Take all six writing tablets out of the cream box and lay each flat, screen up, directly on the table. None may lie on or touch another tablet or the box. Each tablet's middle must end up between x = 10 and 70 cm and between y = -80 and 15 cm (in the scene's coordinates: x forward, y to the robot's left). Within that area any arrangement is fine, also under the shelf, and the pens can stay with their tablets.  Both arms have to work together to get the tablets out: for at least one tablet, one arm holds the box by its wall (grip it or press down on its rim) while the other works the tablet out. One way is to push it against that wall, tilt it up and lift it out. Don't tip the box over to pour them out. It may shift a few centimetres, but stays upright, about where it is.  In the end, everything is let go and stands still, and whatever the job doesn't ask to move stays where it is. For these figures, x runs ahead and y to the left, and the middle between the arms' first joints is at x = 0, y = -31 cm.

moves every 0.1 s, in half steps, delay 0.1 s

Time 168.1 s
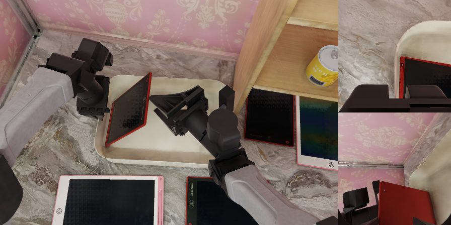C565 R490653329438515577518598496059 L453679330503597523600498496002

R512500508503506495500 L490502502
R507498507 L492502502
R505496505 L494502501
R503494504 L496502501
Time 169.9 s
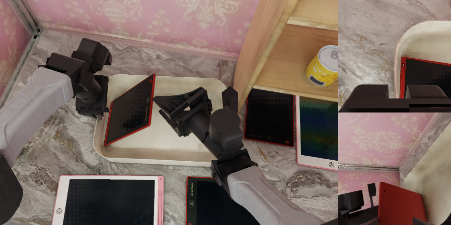C565 R493655329441518578522597494058 L452679331500597524600500497003

R506472501505500503500
R506472501505500505500
R504472499505500505500
R504474501505500503500
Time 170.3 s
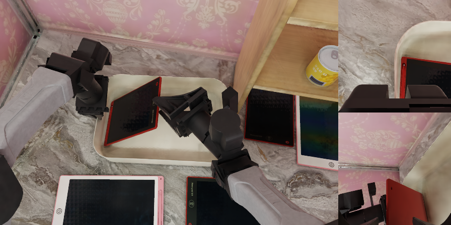C565 R493655329440519578522597494058 L452679331500597524600500497003

R503472504505500503500
R503476506505500503500
R503482506
R503488507
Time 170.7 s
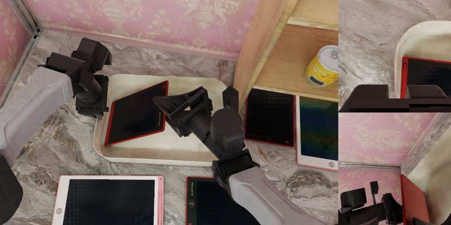C565 R493653328439517578522598495058 L452679331500597524600500497003

R503490507
R501490506
R501490506
R499492504
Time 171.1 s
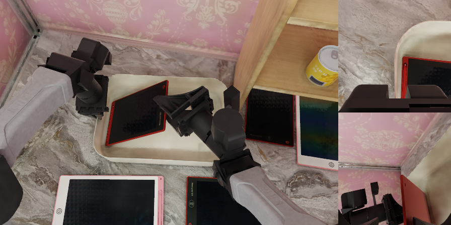C565 R493653329440517578521598495058 L452679331500597524600500497003

R499492504
R499492504
R499492504
R499494504
R500496502
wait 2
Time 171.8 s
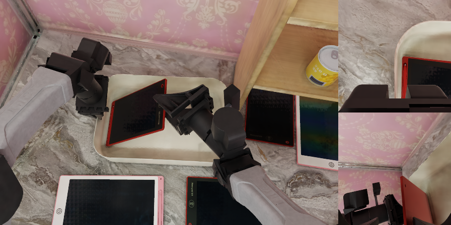C565 R493652329440516578521598496058 L452679331500597524600500497003

hold
R490522502504492479492
R480542502506482456492
R476554503503476442491
R476566501500472437492
R485568499495474442491 L500500500
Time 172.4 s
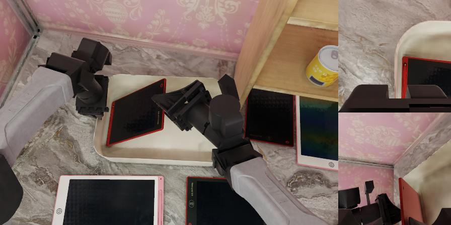C565 R493653330439529574538592496042 L452679331500597524600500497003

R489572498490476447495 L500498500
R489574496489480461487
R487572494489486474492
R486572492489490484487
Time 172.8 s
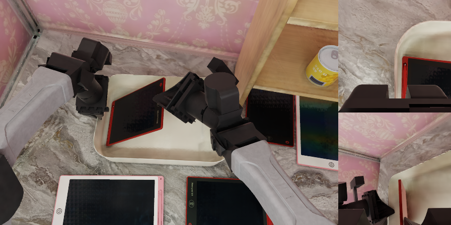C565 R493653331441544568558582497026 L452679331500597524600500497003

R486570490488492488492
R484570491488494490481
R484570489488494492486
R484570489488494492494
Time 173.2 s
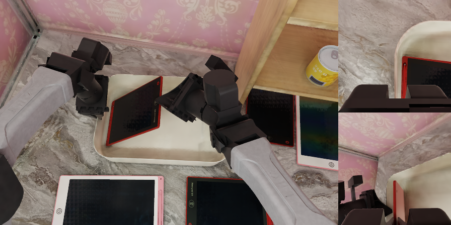C565 R493654331441546567560580498005 L452679331500597523600500497003

R486566489488494492494
R485558487489496494495 L504498501
R491524483491498498495 L512498500
R495486485496502503496 L518498497501504496497
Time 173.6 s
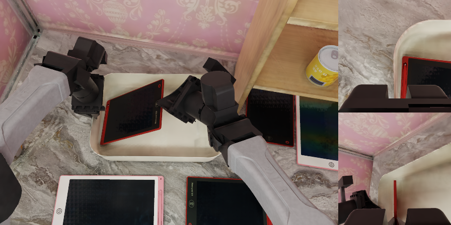C565 R494659332443549566563578496003 L449679331497597523600503499003

R515454481497512505496 L520500496501504494497
R536424477497520505496 L520500496501504496497
R561384456501526504496 L518494497499504496537
R582350437505530505496 L507488495498502498537
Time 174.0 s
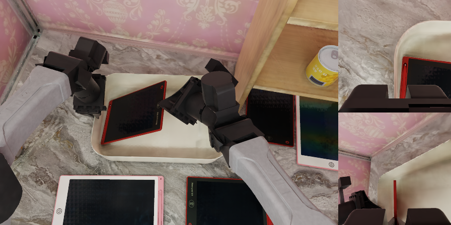C565 R496658330446552566563577490003 L451679331500597524600501497006

R591328421512526508496 L490484500500498500530
R593314413516524509496 L479484506502496502508
R588326398516518509496 L477478506505494503500
R580350385512514510496 L475470507507494503500
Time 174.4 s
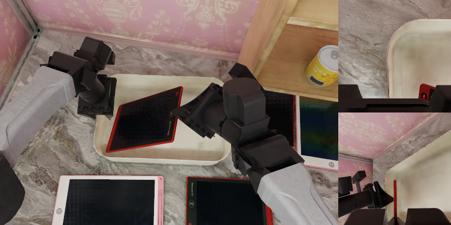C565 R505639316451554569563576485003 L455678330503597523600499495040

R533394374508502511496 L475444509513494502500
R491428369507492513496 L476420511518494499500
R440476389503484516496 L476386513528494497500
R398510405501478516496 L476360513535494493500
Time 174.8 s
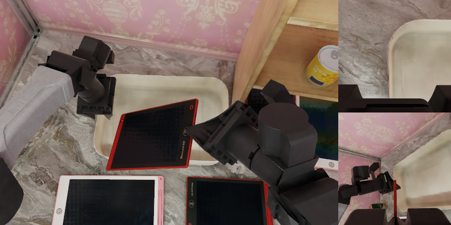C565 R508625298449550570561579489003 L455675330503597525600498495040

R379532434499480518496 L475350507537494493500
R379542452497484517496 L472352503537494493500
R381554474495488515496 L471368495533494494500
R383572484492492512496 L468380490529494494500
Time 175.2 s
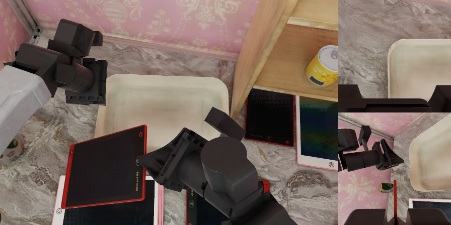C565 R487628287435544562556583500003 L455658331509591540600493494040

R402568488494494509496 L467398488526492497500
R420554489495496507496 L467412488522492498500
R463524497497502507496 L470440492514492499500
R493498505499508506496 L471460495511492502500
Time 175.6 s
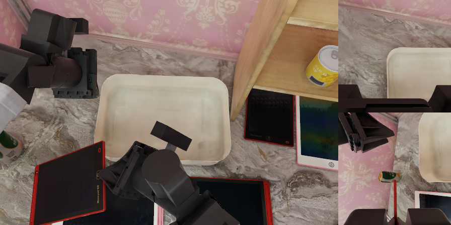C565 R465643283427544552553585504003 L455642330513585552599489493040

R510478512502510508496 L471474497507492503500
R512470512504510509496 L471478497505492503500
R512472510503508507496 L471478497505492503500
R514474510502508508496 L471478497505492503500
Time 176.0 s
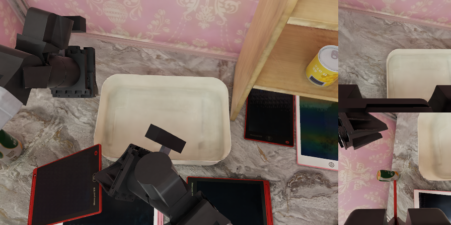C565 R463645282427544552553584503003 L455641330513584553599489493040

R514478508501508506496 L473478499507494503500
R511480504503506506496 L480482500507494503500
R510480500 L482492501503496504500
R508480498 L486504503
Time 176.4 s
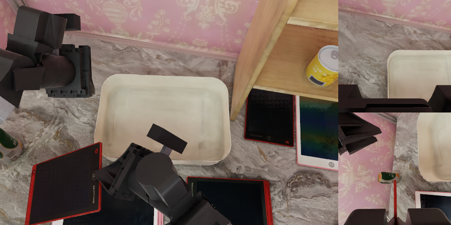C565 R463644283428543554552585501003 L454638329513583555599488493040

R506480499 L493510503
R504486501 L496510503
R502496502 L500510502
R502504502 L500510502
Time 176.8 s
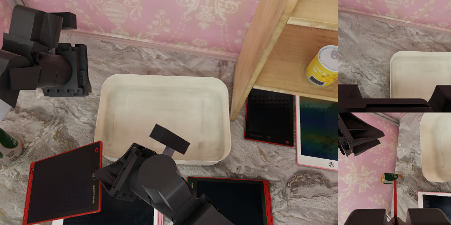C565 R464641283427541555550586503003 L452637329511582556599489495040

R502504502 L500508502
R502504502 L500508502
L500508502
L501508504
L501508504
L503506504
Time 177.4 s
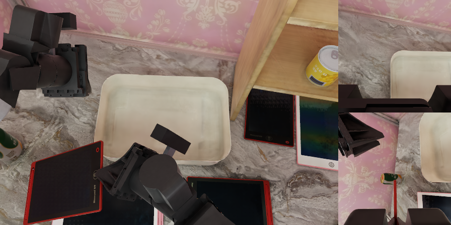C565 R464641283428541556551586502003 L452637329511583555599490495040

hold
hold
hold
hold
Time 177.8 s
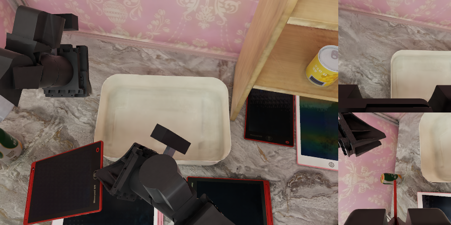C565 R464642283428541556551586502003 L452639329511583554599490495040

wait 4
R474512501498504500496
R449524500496510503496
R409544493497512507496
R372568482493510507496
R355584475489510508496
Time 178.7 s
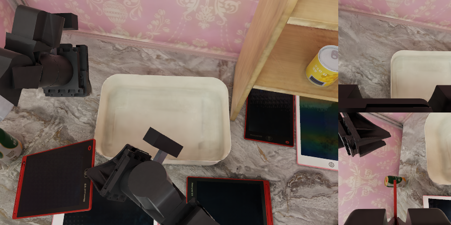C565 R457643283428536559547588503003 L452638329511583555599490495040

R354576481492512512496
R357562487497514515496
R359554488499516515496
R360562482498512513496
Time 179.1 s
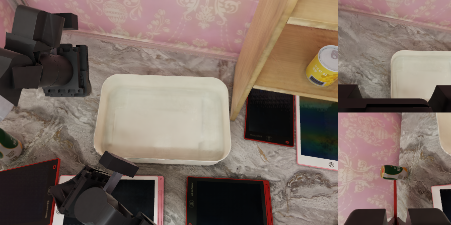C565 R435657277427535559544590500003 L452638329511583555599490495040

R361574476500510508496
R396576477499506504496
R428572483498504500496
R460544495
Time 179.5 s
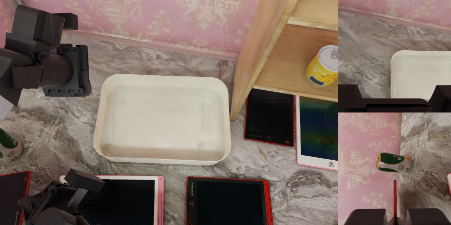C565 R416669272427533560542591500003 L452638329511583555599490495040

R472516503
R491534504502502489514
R500560502503502475513
R504584501503502465516
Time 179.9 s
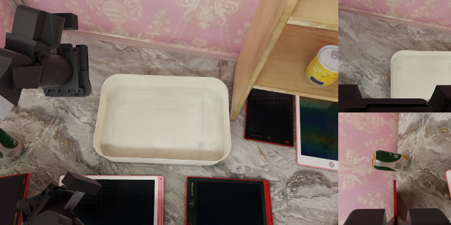C565 R415671272429535561543590499012 L452638329511583555599490495040

R509600502504500458500
R502602502505500460505
R499600496503498463500
R517564495501498475500
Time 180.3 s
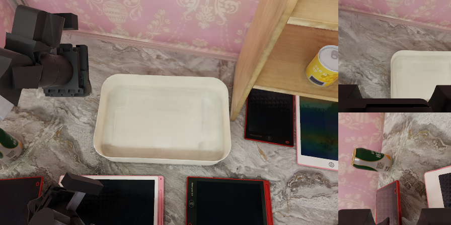C565 R418682273436547561559581499022 L452638329511583555599490495040

R535530493501498485500
R539488492500498492500
R535448491501498494500
R515428501
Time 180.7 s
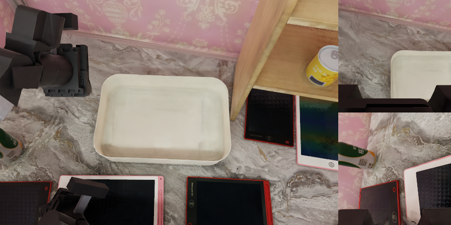C565 R423689271441554560566575498023 L452638329511583555599490495040

R503438504505498503500
R502478500
R503510495501498494500
R503516495499498494500
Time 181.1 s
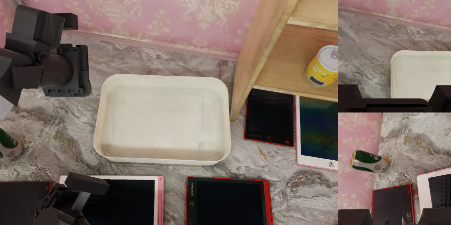C565 R424678272439550562563578500023 L452638329511583555599490495040

R503516495499498494500
R503514495499498494500
R502510498
R500508498
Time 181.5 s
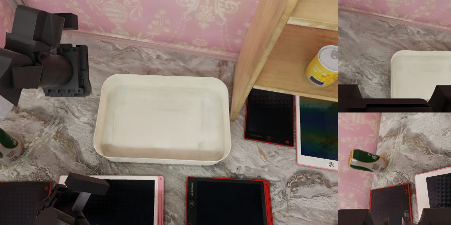C565 R424679272440551561565576500023 L452638329511583555599490495040

R500506498
R500504498
R500504498
R498504498
R498504498
R498504498
R498504498
R498504498
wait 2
R519490490500500500506
R537478481500500500506
R570456464500500500513
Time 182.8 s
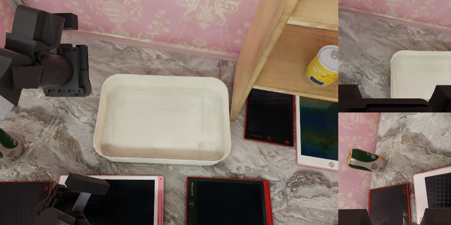C565 R426681271441553561566575499027 L452638329511583555599490495040

R585414455503500506510
R580384458506500511512
R570382462507500515506
R556412471506500511507
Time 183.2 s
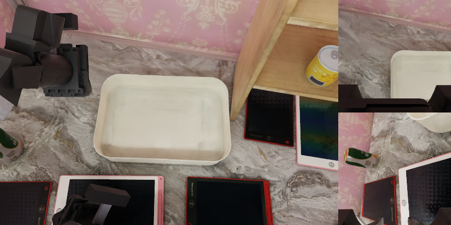C565 R439674264442555560568573499044 L452638329511583555599490495040

R548446474
R532474484
R522484488
R515486493
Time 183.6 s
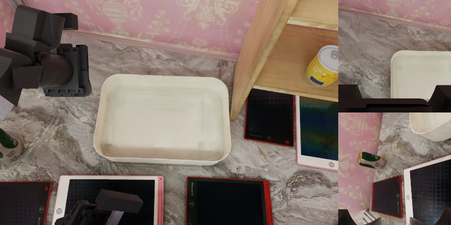C565 R445666261440552561566575500048 L452638329511583555599490495040

R513484493
R511482494
R511482494
R507482497
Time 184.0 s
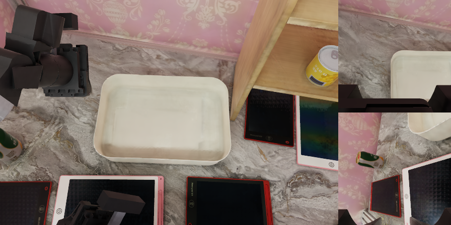C565 R446666261440552561566575500048 L452638329511583555599490495040

R504488497
hold
R502504500
R502506500
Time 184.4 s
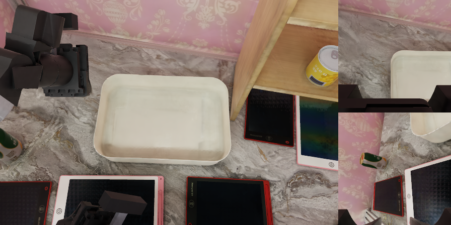C565 R446664260440551561565576500048 L452638329511583555599490495040

hold
hold
hold
hold
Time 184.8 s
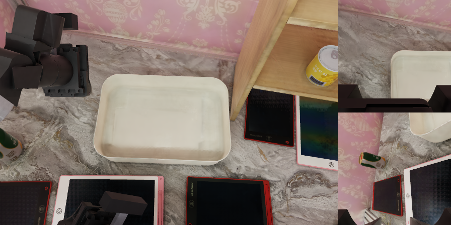C565 R447664260440552561565576500048 L452638329511583555599490495040

hold
hold
hold
hold
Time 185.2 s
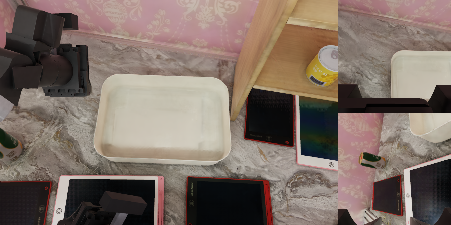C565 R447664260440552561565576500048 L452638329511583555599490495040

hold
hold
hold
hold
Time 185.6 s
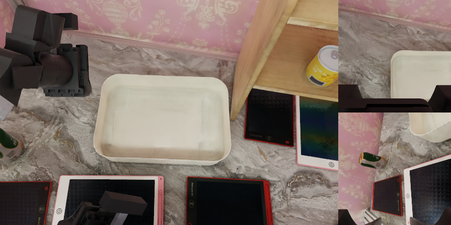C565 R447664260440552561565576500048 L452638329511583555599490495040

hold
hold
